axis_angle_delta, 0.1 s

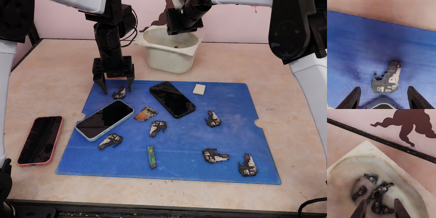R 573 -13 129, 65 33 -68, 42 -91 -3, 35. L 383 155 29, 1 0 -100, 17 -99 0, 62. Camera -154 -1 445, 74 3 -68, 4 -100 0

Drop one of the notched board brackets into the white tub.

right rotation: -0.45 0.89 0.00 0.1; gripper: 3.5
left position: -0.3 0.1 -2.2; rotation: 0.26 0.68 -0.69 1.4; gripper: 6.2
